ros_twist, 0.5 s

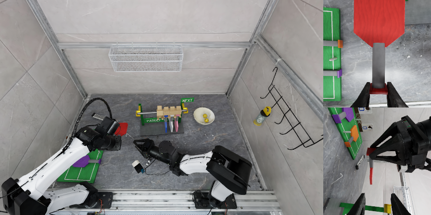R 219 84 182, 43 90 -11, 3 10 99, 39. L 224 193 165, 35 -8 -94, -1 -100 8, 25. Camera -128 -44 890, 64 0 -77, 0 -100 0

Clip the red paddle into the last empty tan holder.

right_twist: {linear: {x: 0.000, y: 0.000, z: 0.000}, angular: {x: 0.00, y: 0.00, z: 0.00}}
right_gripper: {position: 0.040}
left_twist: {linear: {x: -0.025, y: -0.022, z: 0.018}, angular: {x: -0.01, y: -0.09, z: -0.25}}
left_gripper: {position: 0.000}
